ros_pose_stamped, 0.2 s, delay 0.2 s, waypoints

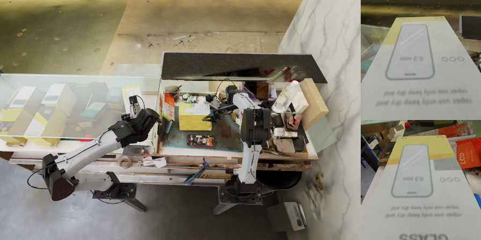R 402 -135 118, -4 87 -49, 100 -1 -9, 78. L 297 197 268, 86 31 -40, 32 -95 -5, 80. Camera -178 -28 940, 54 2 -84, 3 -100 -1
right_pose: {position: {x: 0.4018, y: -0.1348, z: 0.1184}, orientation: {x: -0.629, y: -0.593, z: -0.329, w: 0.380}}
right_gripper: {position: 0.0778}
left_pose: {position: {x: 0.2970, y: 0.1968, z: 0.2675}, orientation: {x: -0.828, y: -0.122, z: -0.535, w: 0.111}}
left_gripper: {position: 0.0797}

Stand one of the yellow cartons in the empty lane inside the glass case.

right_pose: {position: {x: 0.4120, y: -0.1224, z: 0.1884}, orientation: {x: -0.604, y: -0.593, z: -0.367, w: 0.386}}
right_gripper: {position: 0.0379}
left_pose: {position: {x: 0.3016, y: 0.2117, z: 0.3163}, orientation: {x: -0.803, y: -0.136, z: -0.570, w: 0.108}}
left_gripper: {position: 0.0387}
